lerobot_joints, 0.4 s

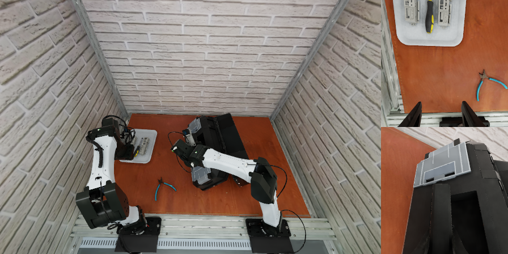R joints 60 118 100 -42 53 25, 361 43 186, 83 -15 -54, 11 -90 43, 22. L joints 19 83 80 -77 3 19, 264 384 201, 17 0 -99, -1 -100 0, 48. Camera -104 79 884, 64 -1 -77, 1 -100 2
{"right_j1.pos": 60.0, "right_j2.pos": 118.3, "right_j3.pos": 99.6, "right_j4.pos": -42.4, "right_j5.pos": 52.9, "right_j6.pos": 25.0, "right_grip.pos": 24, "left_j1.pos": 18.9, "left_j2.pos": 82.7, "left_j3.pos": 79.7, "left_j4.pos": -77.4, "left_j5.pos": 3.2, "left_j6.pos": 18.9, "left_grip.pos": 51}

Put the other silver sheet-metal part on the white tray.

{"right_j1.pos": 60.4, "right_j2.pos": 119.4, "right_j3.pos": 99.4, "right_j4.pos": -37.1, "right_j5.pos": 44.9, "right_j6.pos": 33.0, "right_grip.pos": 0, "left_j1.pos": 18.9, "left_j2.pos": 82.7, "left_j3.pos": 79.7, "left_j4.pos": -77.4, "left_j5.pos": 3.2, "left_j6.pos": 18.9, "left_grip.pos": 52}
